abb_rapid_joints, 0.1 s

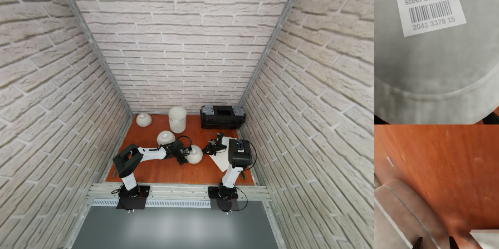R joints -4 107 55 -41 -49 17, 295 -200 27, 2 75 -66, -37 -61 -70, 23. L joints -49 104 55 -7 12 17, 249 -41 32, 20 -55 -81, -94 -34 1, 93. Camera -112 -50 877, 64 0 -77, 1 -100 1
T_ROB_R: MoveAbsJ [-3.7,106.6,55.1,-41.0,-48.6,16.6], vmax, fine, tool0;
T_ROB_R: g_MoveTo 23.0;
T_ROB_L: MoveAbsJ [-49.2,103.9,55.3,-7.0,11.8,16.8], vmax, fine, tool0;
T_ROB_L: g_MoveTo 92.7;

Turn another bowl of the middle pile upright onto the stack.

T_ROB_R: MoveAbsJ [-1.5,106.2,54.3,-45.0,-53.0,16.6], vmax, fine, tool0;
T_ROB_R: g_MoveTo 24.1;
T_ROB_L: MoveAbsJ [-49.6,103.4,56.0,-2.3,12.7,16.7], vmax, fine, tool0;
T_ROB_L: g_MoveTo 93.4;
